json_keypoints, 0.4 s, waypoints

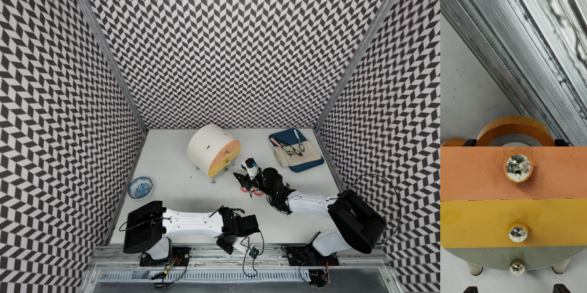R 326 -19 152, 68 68 -27, 70 -71 -1, 55. L 49 28 52, 0 -10 -100, -82 56 -5, 52. Camera -115 65 882, 63 1 -78, 0 -100 -1
{"right": {"points": [244.0, -100.3, 184.5, 299.5, 7.7, 152.0, 352.1, -45.3, 151.6]}, "left": {"points": [49.6, 39.5, 171.8, 19.8, 48.3, 50.5, 78.9, 7.8, 54.2]}}

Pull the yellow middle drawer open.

{"right": {"points": [251.9, -95.2, 182.0, 306.3, 13.5, 149.8, 359.5, -38.8, 149.9]}, "left": {"points": [52.5, 39.3, 182.0, 25.5, 41.9, 60.8, 78.5, 6.7, 65.0]}}
